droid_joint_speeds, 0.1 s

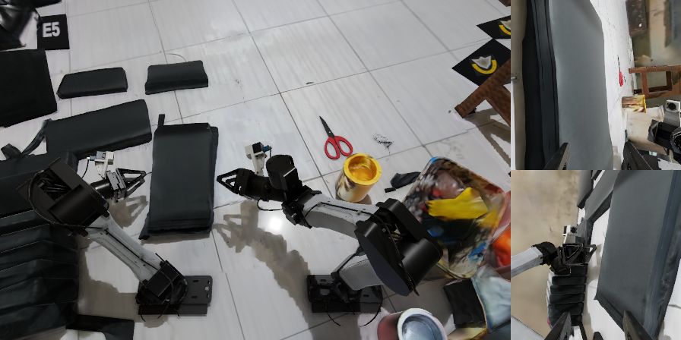R joints 40 82 33 30 -29 61, 255 90 163, 32 90 -28, 22 -36 -91, 47. L joints 50 123 77 -83 66 57, 303 350 98, 53 -78 -32, -5 -40 91, 47. Camera -121 9 876, 50 0 -87, -1 -100 0

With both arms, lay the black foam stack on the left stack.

[-0.01, -0.03, 0.00, -0.02, -0.01, -0.02, 0.51, 0.01, -0.05, 0.05, -0.13, 0.00, 0.02, 0.50]
